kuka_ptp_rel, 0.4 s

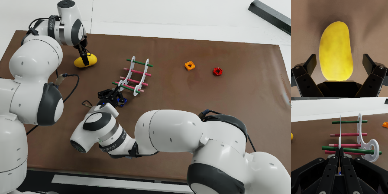R joints 51 42 17 -90 -90 102 128, 512 147 95, 91 -26 -31, -27 -96 1, 4. L joints -23 40 20 -81 -13 119 -114, 722 357 37, 0 3 -100, 91 42 1, 88. Camera 14 -5 929, 48 2 -87, 6 -100 1

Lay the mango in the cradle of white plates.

R: GRIP(0.0)
L: PTP_REL {A1 0.31, A2 0.09, A3 -0.29, A4 0.22, A5 -0.06, A6 -0.19, A7 0.08}
L: GRIP(87.3)
